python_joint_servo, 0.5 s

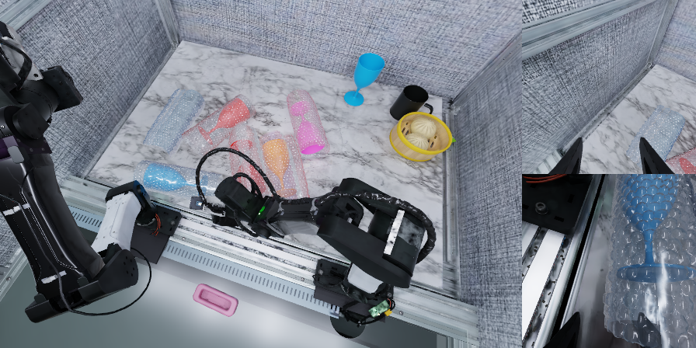R joints 77 103 43 18 -2 -29, 89 117 34, 12 73 -68, 93 15 34, 53. L joints 40 35 69 -60 -1 0, 141 431 355, 68 60 -43, 66 -75 0, 50. Camera -91 -80 710, 41 13 -90, 30 -95 0
right.servo_j([1.350, 1.796, 0.745, 0.306, -0.043, -0.502])
right.gripper.move(0.053)
left.servo_j([0.703, 0.604, 1.201, -1.047, -0.021, -0.007])
left.gripper.move(0.050)

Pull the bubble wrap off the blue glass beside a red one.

right.servo_j([1.344, 1.804, 0.760, 0.306, -0.036, -0.493])
right.gripper.move(0.015)
left.servo_j([0.690, 0.605, 1.195, -1.035, -0.042, -0.016])
